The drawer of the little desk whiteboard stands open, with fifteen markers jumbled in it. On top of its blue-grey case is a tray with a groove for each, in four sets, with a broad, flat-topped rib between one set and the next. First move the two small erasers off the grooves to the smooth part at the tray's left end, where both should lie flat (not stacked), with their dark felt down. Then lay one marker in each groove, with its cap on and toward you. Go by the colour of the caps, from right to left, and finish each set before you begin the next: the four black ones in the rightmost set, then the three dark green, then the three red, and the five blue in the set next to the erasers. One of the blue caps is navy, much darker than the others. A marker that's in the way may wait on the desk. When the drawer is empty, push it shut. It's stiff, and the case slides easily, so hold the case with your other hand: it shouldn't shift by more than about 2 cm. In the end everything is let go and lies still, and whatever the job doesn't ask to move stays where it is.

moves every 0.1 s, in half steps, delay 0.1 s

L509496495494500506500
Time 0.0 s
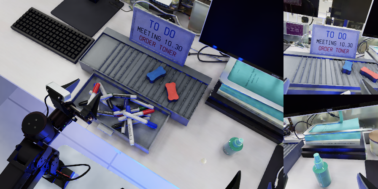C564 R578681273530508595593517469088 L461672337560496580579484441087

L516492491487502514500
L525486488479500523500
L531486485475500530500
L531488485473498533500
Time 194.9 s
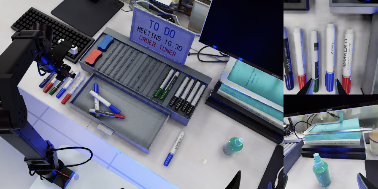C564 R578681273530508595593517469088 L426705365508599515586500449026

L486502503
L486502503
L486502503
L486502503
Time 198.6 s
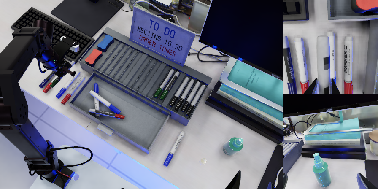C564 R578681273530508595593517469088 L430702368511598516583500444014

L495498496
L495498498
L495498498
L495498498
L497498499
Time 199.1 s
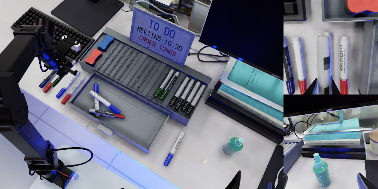C564 R578681273530508595593517469088 L429702367510598515584500445014

hold
hold
hold
L527488499
L555478497
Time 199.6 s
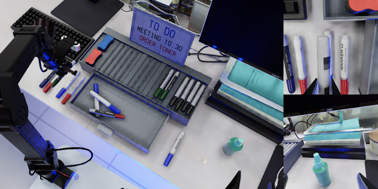C564 R578681273530508595593517469088 L430702367509598515584500446014

L576476497
L576482497
L575486495
L553490496
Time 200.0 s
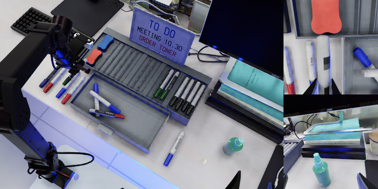C564 R578681273530508595593517469088 L445697367510598516583501445014

L553496496
L563498497
L578496496499498498490
L554498498
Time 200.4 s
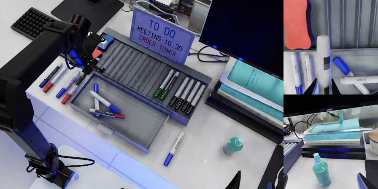C564 R578681273530508595593517469088 L457696366510598515583500445014

L554498498
L563498497
L579498495
L555500497
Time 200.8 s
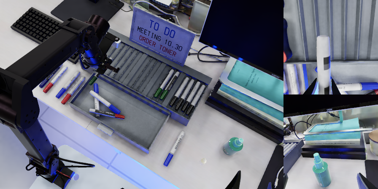C564 R578681273530508595593517469088 L469695365510598516584500445014

L554500498
L563498497498496501490
L577498494
L554500495
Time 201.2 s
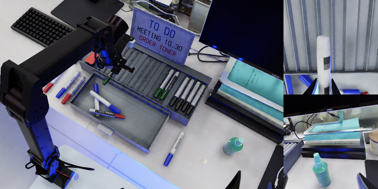C564 R578681273530508595593517469088 L481694365510598515584499446014

L553498496
L563498497
L577498494
L553500493
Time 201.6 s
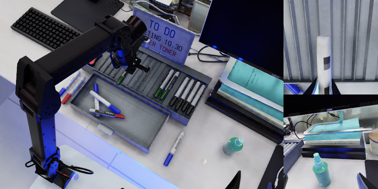C564 R578681273530508595593517469088 L493693364510598515584499446014

L550502495
L561502498500496500490
L577504494
L555504492
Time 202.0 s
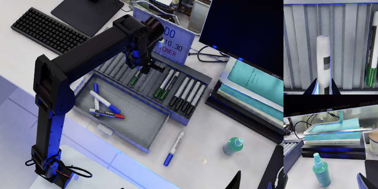C564 R578681273530508595593517469088 L503693364511598515585499447014

L550514495
L554520498
L558524498
L537516493
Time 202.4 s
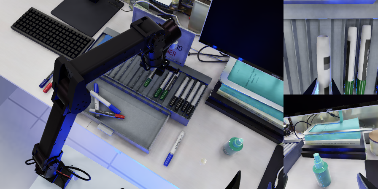C564 R578681273530508595593517469088 L516696363511598515585499447014

L513524499
L504530503
L504534503
L506528503
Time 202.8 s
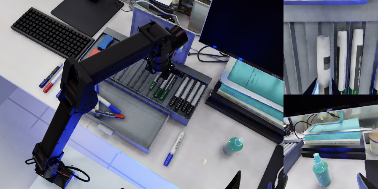C564 R578681273530508595593517469088 L517699362510598514585499448014

L505524504
L505514504
L504514503
L503518501
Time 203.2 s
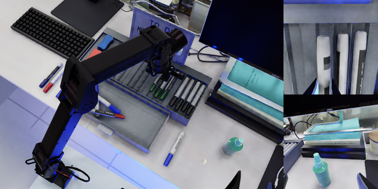C564 R578681273530508595593517469088 L518702363510598515585499448014

L501522502
L501520502
L504514503
L502508503503500501514
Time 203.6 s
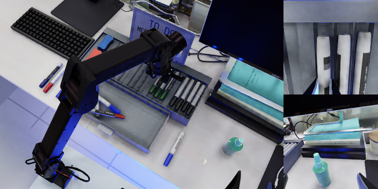C564 R578681273530508595593517469088 L517705362510598515585499448014

L501504502501500502506
L501504502
L500504500
L500506500
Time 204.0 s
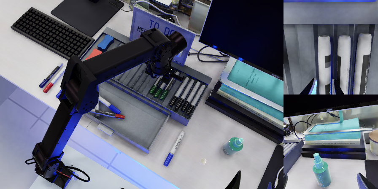C564 R578681273530508595593517469088 L518705363510598515585500448020

L500504500
hold
hold
hold
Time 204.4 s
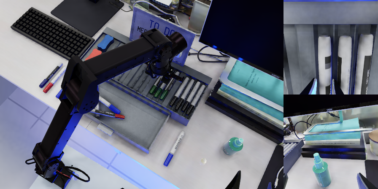C564 R578681273530508595593517469088 L518706363509598515585500448020

hold
hold
hold
hold
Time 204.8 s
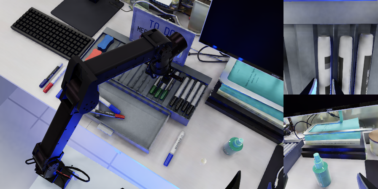C564 R578681273530508595593517469088 L518706363509598515585500448020

hold
L498474497500498500500
L493448492502496499500
L481454483501480497509
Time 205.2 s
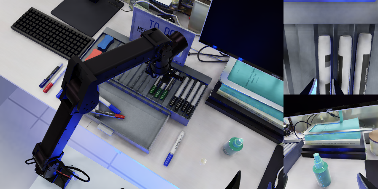C564 R578681273530508595593517469088 L518703362509598515586500449020

L470472478501466497509
L464490476501458497506
L466498480502456499500
L469498481503454496500
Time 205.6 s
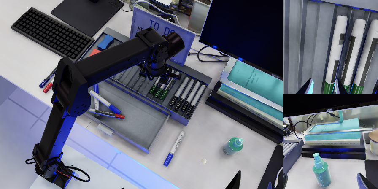C564 R578681273530508595593517469088 L512700358505598516594501466028

L469496481504454495500
L469496481504454495500
L469496481505454497500
L466498480503454498500
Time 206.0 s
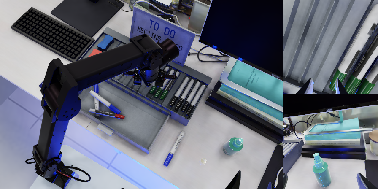C564 R578681273530508595593517469088 L505701353500598519600500496028

L466498480503454498500
L466498480503454498500
L466500480503454498500
L465500478503454498500
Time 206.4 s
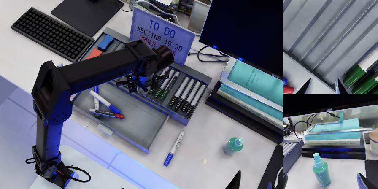C564 R578681273530508595593517469088 L499701349495598520597500524028

L463500479504454500500
L463500479503456501500
L462500477503454501500
L461500476501454502500
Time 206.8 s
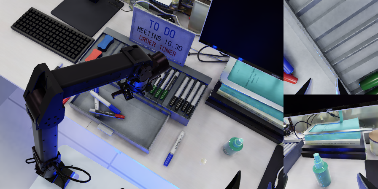C564 R578681273530508595593517469088 L494702345490598520589500546028

L461500476503454501500
L460502477501454502500
L460500477501454502500
L459502475501456502500
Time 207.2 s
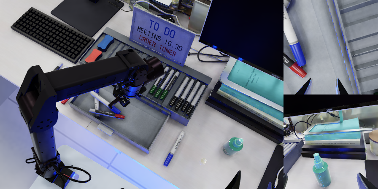C564 R578681273530508595593517469088 L487702340484597517570499571028

L459502475501454502500
L460502474501454502500
L460502474501454502500
L463502475499456503500
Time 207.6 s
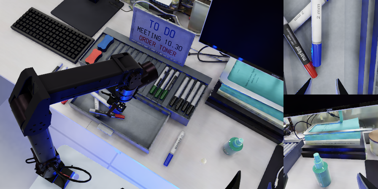C564 R578681273530508595593517469088 L481703337480597514551499586028

L467502477498462501500
L473502481498470501500
L477500483498476501500
L480500484498480501500
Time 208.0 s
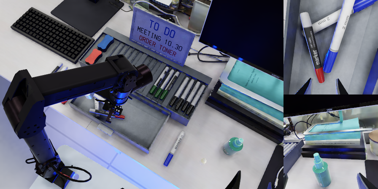C564 R578681273530508595593517469088 L476703333476597510530498595028

L480500484497480502500
L483500486497484502500
L482502487497484502500
L481502486498484501500
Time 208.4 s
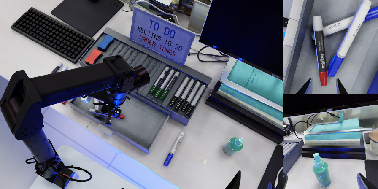C564 R578681273530508595593517469088 L474703332475597507521498598028

L484500488498488501500
L491498491498494501500
L494500494
L494500494
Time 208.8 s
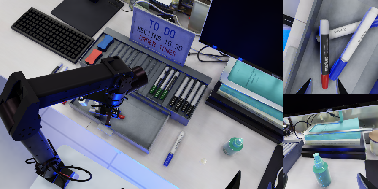C564 R578681273530508595593517469088 L473703331475597506516498599028

L494500494
L494500494
L495500496
L496500497
hold
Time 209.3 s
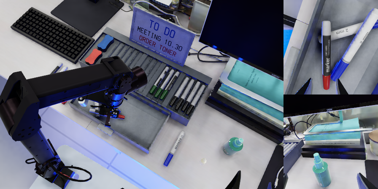C564 R578681273530508595593517469088 L472703330475597505516499599028

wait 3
L494520501
L488542502
L489554504
L492556507
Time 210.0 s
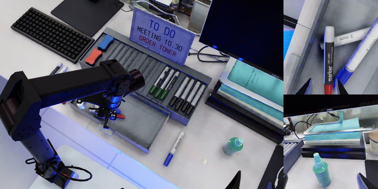C564 R578681273530508595593517469088 L469709330474596504514500599028

L495546507
L498538508
L499528507
L498524505
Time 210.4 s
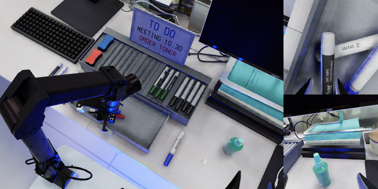C564 R578681273530508595593517469088 L468716330474597504514499599028

L500514504501502502478
L500506504501502502478
L500502504501502502489
L502502503501502502493
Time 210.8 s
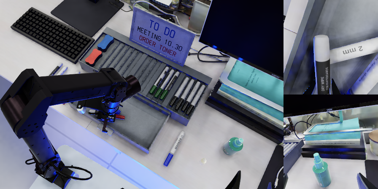C564 R578681273530508595593517469088 L468718330474597504514499599014

L502502503501502502493
L500502504501502502493
L499480503
L499458503
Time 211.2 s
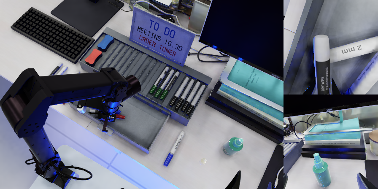C564 R578681273530508595593517469088 L468717331474596504515499599014

L502420503500506500490
L505392504500510500490
L509390509499522503490
L513400511497530504490
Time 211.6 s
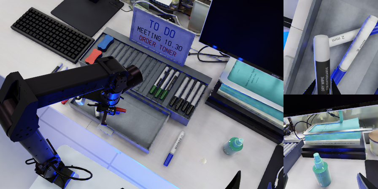C564 R578681273530508595593517469088 L470700333476597507521498598014

L506442506497522504490
L497478499497510504490
L495498496
hold
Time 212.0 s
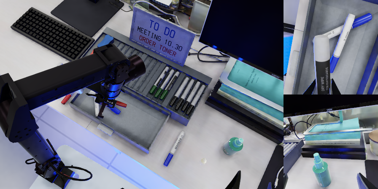C564 R578681273530508595593517469088 L471693334475596509530499596014

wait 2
L507498505500512500490
L514500513500520500490
L523502521500532500490
L530502529502540499490
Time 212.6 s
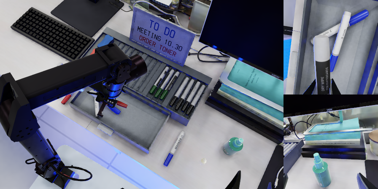C564 R578681273530508595593517469088 L473693336476596510540500592014

L535502531502546499490
L535500531503548501490
L535500531503548501490
L534500532502546499490
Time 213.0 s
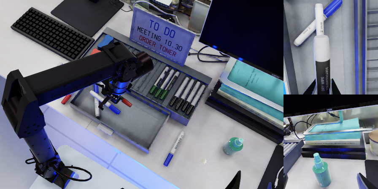C564 R578681273530508595593517469088 L479693341479596517564500577014

L534502532502546499490
L534502532502546499490
L535500533502546499490
L535500535502546499490
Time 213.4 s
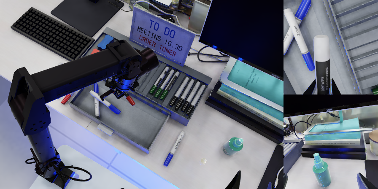C564 R578681273530508595593517469088 L485694346485596522583501556014

L536500532502546499490
L536500532502548499490
L538500532501548497490
L538500532501546497490
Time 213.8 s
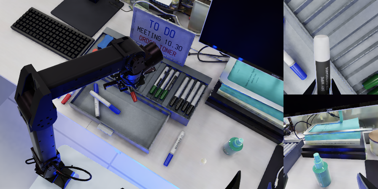C564 R578681273530508595593517469088 L490694351491596525596501530014

L540500531501546497490
L540500531501546497490
L538500532503548496490
L538500532503548496490
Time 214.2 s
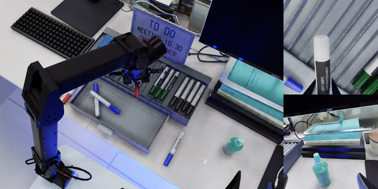C564 R578681273530508595593517469088 L496695356498597526600501502014

L540498531503546496490
L540498531501546497490
L540498531501546497490
L538498532501548497490
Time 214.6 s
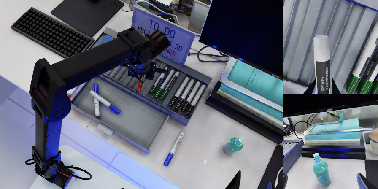C564 R578681273530508595593517469088 L502695362505597525596501474014

L538502527503546496490
L535506526503542496490
L527518519502528495490
L518526513502514495490
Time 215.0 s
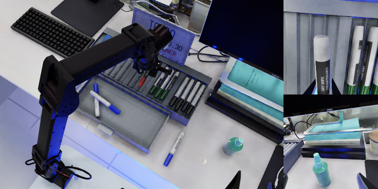C564 R578681273530508595593517469088 L507698366511597523587501451014

L513526507502506495490
L513522507502504495490
L511516508502504495490
L510508506
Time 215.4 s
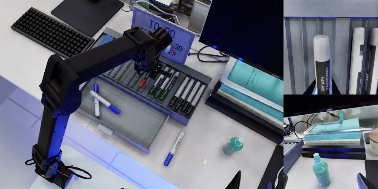C564 R578681273530508595593517469088 L508703366512597522586502448014

L507508505
L507510505
L507512505
L509512504
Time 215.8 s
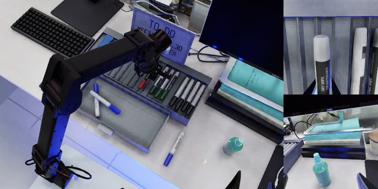C564 R578681273530508595593517469088 L508705366512597522585502448014

L509508504
L509502504500500496514
L507498505500500496506
L506498503
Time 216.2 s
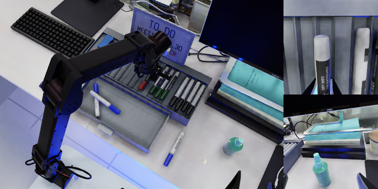C564 R578681273530508595593517469088 L508706367512597522585502448022

L510498501
L508496502
L508496502
L505498502
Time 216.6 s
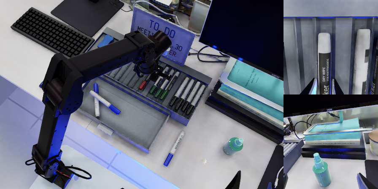C564 R578681273530508595593517469088 L508706367512597522585501448020

L505498502
hold
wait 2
L497476495
L491452491
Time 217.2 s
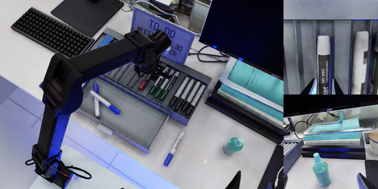C564 R578681273530508595593517469088 L509705367514597522585499448020

L459456488501500502509
L430470489504498503509
L418488488502498503506
L419494494
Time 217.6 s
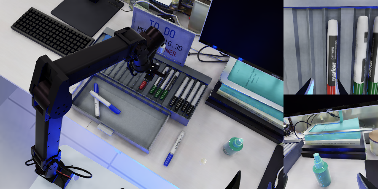C564 R578681273530508595593517469088 L499699364515597522586499448028

L421496493
L420498492
L420498492
L420500492
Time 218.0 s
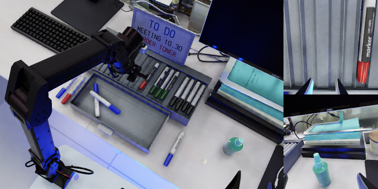C564 R578681273530508595593517469088 L485699362515596522586498449028

L420502492
L420504492
L420506492
L420508492
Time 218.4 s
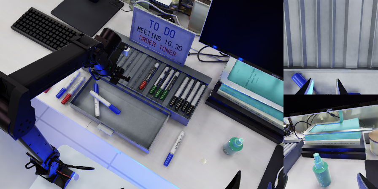C564 R578681273530508595593517469088 L471700360515596522586498449028

L419510490
L421512489
L423512488502502503500
L423514488
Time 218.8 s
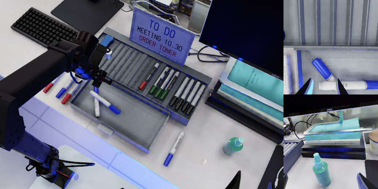C564 R578681273530508595593517469088 L456701358515596523586498449028

L421514489
L426514491
L455510493
L464508493
